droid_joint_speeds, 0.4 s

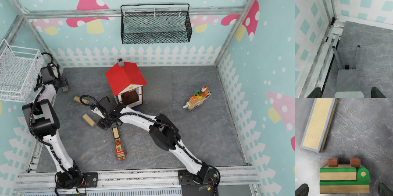R joints 56 137 115 -37 -3 -5, 314 188 41, 22 44 -87, 89 -46 0, 91. L joints 18 127 97 -14 2 2, 566 485 85, 69 19 -70, 26 -96 0, 63. Camera -105 -27 986, 51 -3 -86, -3 -100 2

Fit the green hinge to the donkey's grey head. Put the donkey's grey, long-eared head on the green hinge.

[-0.01, 0.03, -0.01, -0.01, -0.01, -0.02, 0.02, 0.02, 0.03, 0.04, 0.04, 0.03, 0.03, 0.32]
